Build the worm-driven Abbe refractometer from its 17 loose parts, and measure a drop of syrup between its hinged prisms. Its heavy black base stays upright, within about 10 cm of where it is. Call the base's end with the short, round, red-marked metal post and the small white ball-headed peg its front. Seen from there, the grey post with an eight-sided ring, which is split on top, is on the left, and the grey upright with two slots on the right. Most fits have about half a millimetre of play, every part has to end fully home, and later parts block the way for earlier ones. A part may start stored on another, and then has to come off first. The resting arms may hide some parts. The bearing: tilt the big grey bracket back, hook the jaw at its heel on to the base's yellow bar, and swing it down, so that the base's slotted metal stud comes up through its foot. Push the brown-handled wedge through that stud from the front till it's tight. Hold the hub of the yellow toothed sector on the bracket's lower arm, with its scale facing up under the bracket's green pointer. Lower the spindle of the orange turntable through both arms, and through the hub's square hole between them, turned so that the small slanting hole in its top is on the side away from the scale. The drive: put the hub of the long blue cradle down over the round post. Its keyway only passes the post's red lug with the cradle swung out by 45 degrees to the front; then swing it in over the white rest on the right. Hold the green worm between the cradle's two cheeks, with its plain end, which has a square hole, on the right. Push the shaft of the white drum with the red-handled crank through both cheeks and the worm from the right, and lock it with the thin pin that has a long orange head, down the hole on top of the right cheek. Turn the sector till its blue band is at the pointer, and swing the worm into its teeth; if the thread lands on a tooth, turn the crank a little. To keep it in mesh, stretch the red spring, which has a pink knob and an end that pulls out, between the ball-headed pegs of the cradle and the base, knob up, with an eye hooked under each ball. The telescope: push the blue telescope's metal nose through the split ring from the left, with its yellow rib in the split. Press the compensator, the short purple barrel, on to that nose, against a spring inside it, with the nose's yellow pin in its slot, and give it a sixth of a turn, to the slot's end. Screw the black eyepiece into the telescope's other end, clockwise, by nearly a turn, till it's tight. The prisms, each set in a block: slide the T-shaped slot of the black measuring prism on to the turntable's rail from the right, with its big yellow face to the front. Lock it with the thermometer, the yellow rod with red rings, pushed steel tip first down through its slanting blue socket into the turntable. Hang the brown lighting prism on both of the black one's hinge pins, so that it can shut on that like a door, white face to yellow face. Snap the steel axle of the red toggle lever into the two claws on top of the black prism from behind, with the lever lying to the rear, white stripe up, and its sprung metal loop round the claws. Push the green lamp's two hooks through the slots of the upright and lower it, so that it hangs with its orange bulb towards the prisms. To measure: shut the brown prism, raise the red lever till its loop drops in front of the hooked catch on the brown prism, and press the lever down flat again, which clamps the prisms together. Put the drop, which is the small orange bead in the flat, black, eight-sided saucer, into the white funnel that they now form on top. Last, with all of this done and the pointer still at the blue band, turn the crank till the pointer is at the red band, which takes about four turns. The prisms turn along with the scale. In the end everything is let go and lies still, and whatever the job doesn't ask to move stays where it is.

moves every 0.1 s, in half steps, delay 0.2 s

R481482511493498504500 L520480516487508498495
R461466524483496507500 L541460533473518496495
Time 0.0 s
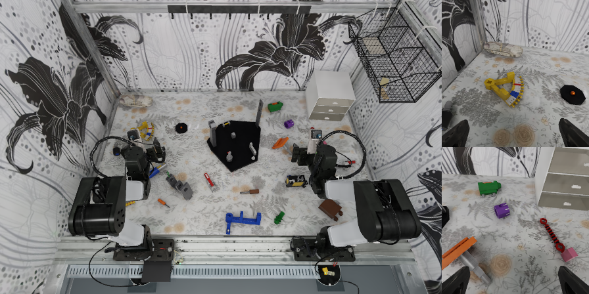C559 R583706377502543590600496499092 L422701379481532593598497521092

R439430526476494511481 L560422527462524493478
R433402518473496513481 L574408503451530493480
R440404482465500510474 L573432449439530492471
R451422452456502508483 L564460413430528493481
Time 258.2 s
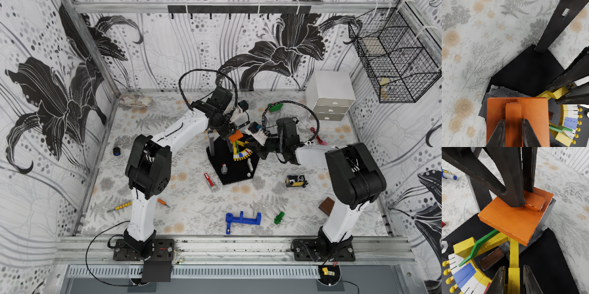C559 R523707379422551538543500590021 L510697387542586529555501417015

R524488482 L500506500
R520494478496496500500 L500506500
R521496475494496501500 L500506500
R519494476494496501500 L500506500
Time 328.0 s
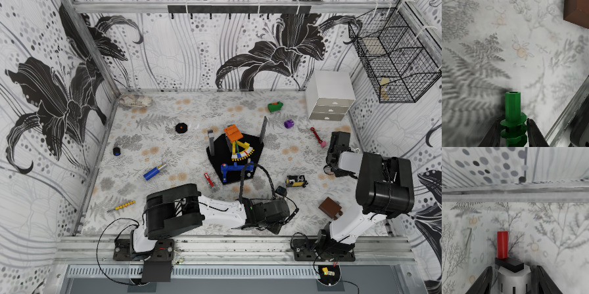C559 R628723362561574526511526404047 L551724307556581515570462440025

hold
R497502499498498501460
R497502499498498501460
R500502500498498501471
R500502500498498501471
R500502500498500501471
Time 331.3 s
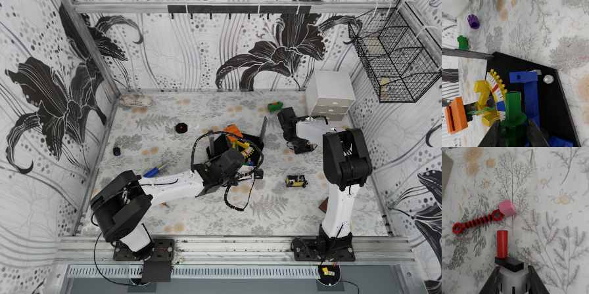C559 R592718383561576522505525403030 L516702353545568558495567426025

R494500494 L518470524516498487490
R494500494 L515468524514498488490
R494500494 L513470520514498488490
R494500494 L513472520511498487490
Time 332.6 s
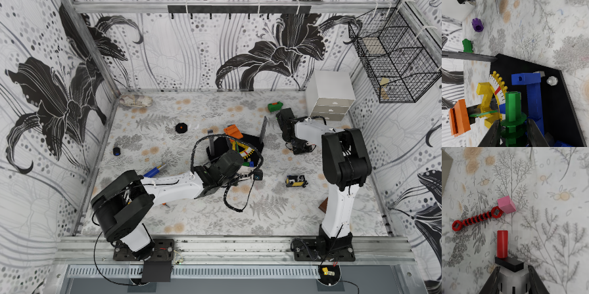C559 R591719383561576523505525403030 L517702354546566560495569428025

R503496496 L512472518509498488490
R503496496 L512472518509498488490
R503498496 L512472518509498488490
R503498496 L512472518510498490490
R501498497 L512472518510498490490
R502496499 L512474518510498490490
R502496499 L512474518510498490490
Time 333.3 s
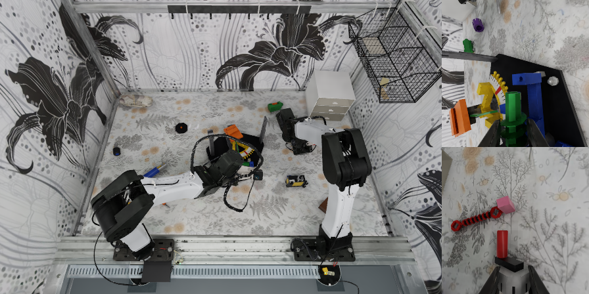C559 R591719382561576522505525403030 L517702354546565560496569428025

R502496499 L511474517510498490490
R502496499 L511476517509498491490
R503496501 L510476515509498491490
R503496501 L510476515509498491490
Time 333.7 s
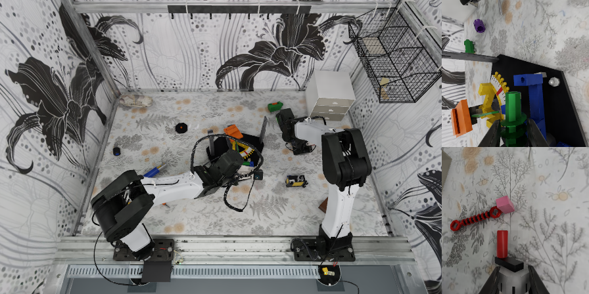C559 R591719382561576522505525403030 L517702354546565561496570429025

R503496501 L510476515509498491490
R502496499 L510476515509498491490
R503496501 L510476515509498491490
R503496501 L509478513507498492490
R503496501 L506484511506498494490
R503496501 L504488507504498495490
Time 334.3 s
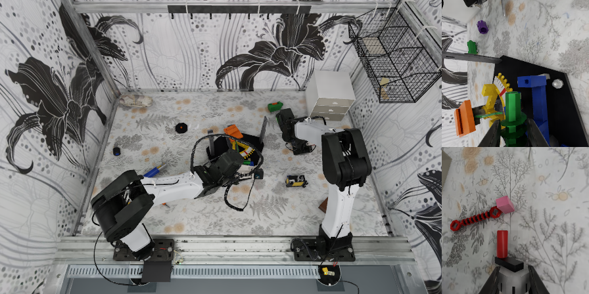C559 R591719382561576522505525403030 L518700355547562562498571430025

R502496499 L505490504
R502496499 L504494503
L504496503
R503496501 L503496501
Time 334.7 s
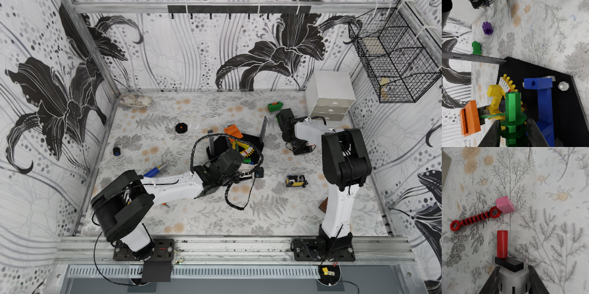C559 R591719382561576522505524403030 L518699356548561563499572431025

R503496501 L503496501
R503496501
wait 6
R500504500
R500510500
R500516500
R499520503
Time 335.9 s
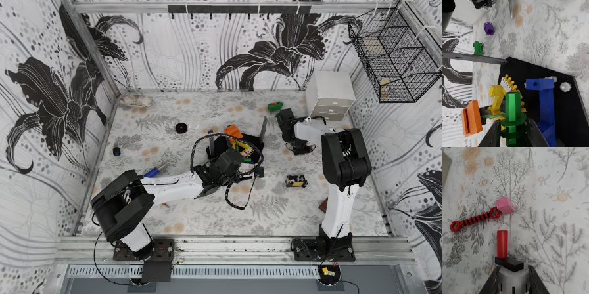C559 R591719382561576522505524403030 L518699356548560564500573431025

R498522505
R498526505
R498524505
R497522504
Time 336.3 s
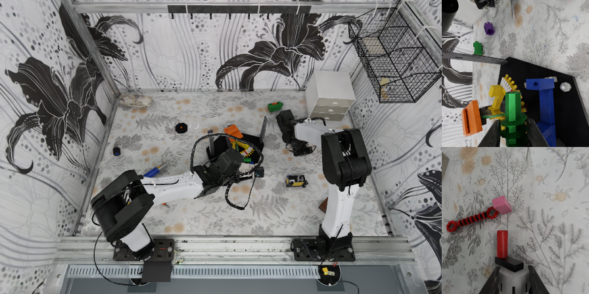C559 R591720382561576522505525403030 L518699356548560564500573431025

R498518505
R497514504
R497514504
R499516503
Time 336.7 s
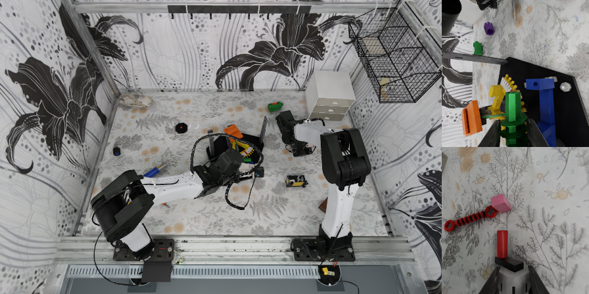C559 R591721382561576522505525403030 L518699356548560564500573431025

R499514503
R497514504
R497514504
R499514503
R499514503
R499514503
R497514504
R499514503
R499514503
R499510503
R499510503
R498510501
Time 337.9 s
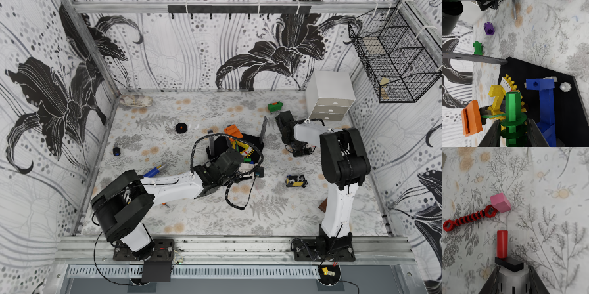C559 R591722382561576523505525403030 L518699356548560564500573431025

R498510501
R498510501
R498510501
R498510501
R498508501
R498506501
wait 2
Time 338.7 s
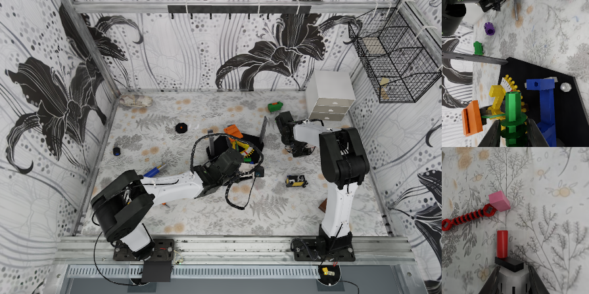C559 R591723382561576522505524403030 L518699356548560564500573431025

R498500501500498500514
R498500501500498500512
R500500500500498500511
hold
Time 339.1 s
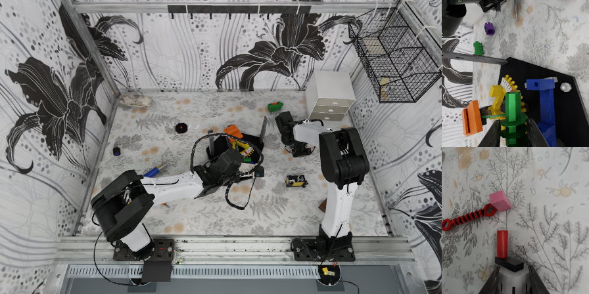C559 R591723382561576523505525403041 L518699356548560564500573431025

hold
hold
hold
hold
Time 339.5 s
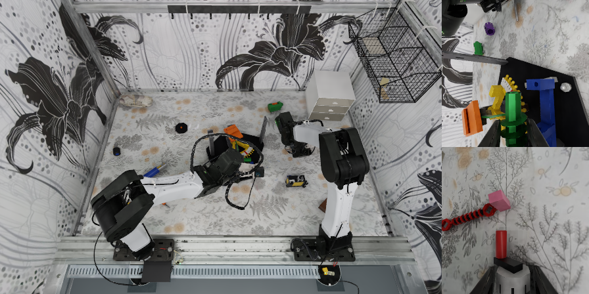C559 R591723382561576523505525403041 L518699356548560564500573431025

R488486495
R478474494
R469460489
R465446490
R476446497504504503500
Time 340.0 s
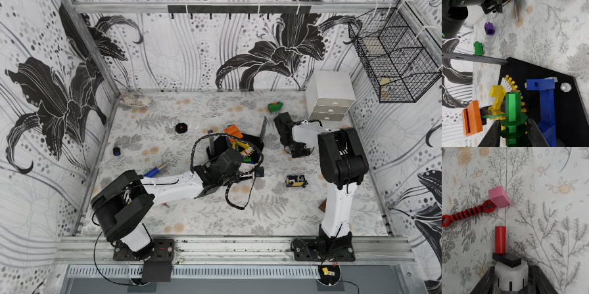C559 R589723381561576522507522403041 L518699356548560564500573431025

R488454500506506503500
R498462501506506503500
R500468500505504502500
R500470504508504502500
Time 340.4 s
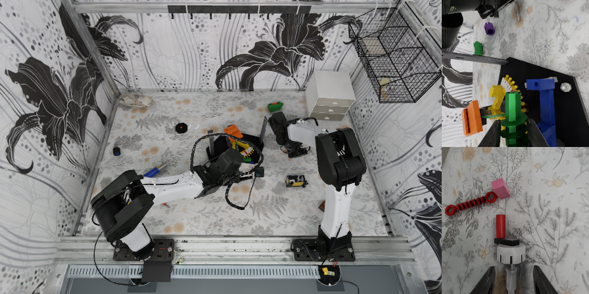C559 R586720380561576521507521403041 L518699356548560564500573431025

R498470505508504502500
R498470505508504502500
R498470505508504502500
R498470505508504502500
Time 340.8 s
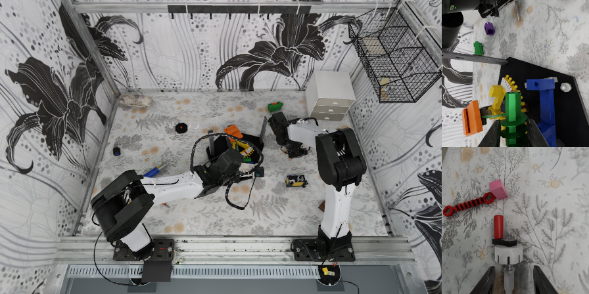C559 R586720379562576521507521403041 L518699356548560564500573431025

R498470505508502502500
R499470507508502502500
R498470505508502502500
R498470505508502502500
R500468504491488505500
R503468501476474506500
R504472500460458510500
R504478500451448515500
